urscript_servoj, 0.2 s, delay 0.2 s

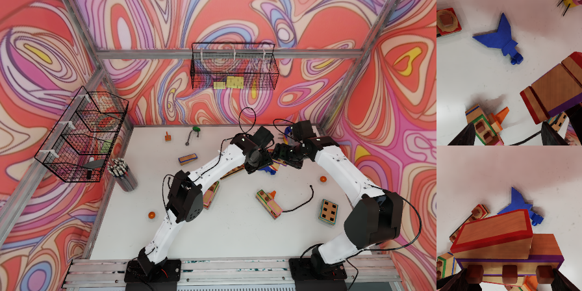R joints 11 92 81 -51 -8 29, 380 -202 182, 41 24 -88, -20 -92 -34, 77. L joints -49 131 129 -59 5 -62, 360 -123 161, 25 -42 -87, 16 -87 47, 63. Camera -116 69 891, 63 -1 -78, -1 -100 0
servoj([0.1950, 1.6082, 1.4135, -0.8984, -0.1454, 0.5127]) # right
rq_move(42) # right
servoj([-0.8479, 2.2855, 2.2463, -1.0236, 0.0869, -1.0861]) # left
rq_move(80) # left

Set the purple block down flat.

servoj([0.1950, 1.6059, 1.4084, -0.8973, -0.1448, 0.5111]) # right
rq_move(156) # right
servoj([-0.8370, 2.2780, 2.2199, -1.0090, 0.0919, -1.0769]) # left
rq_move(82) # left
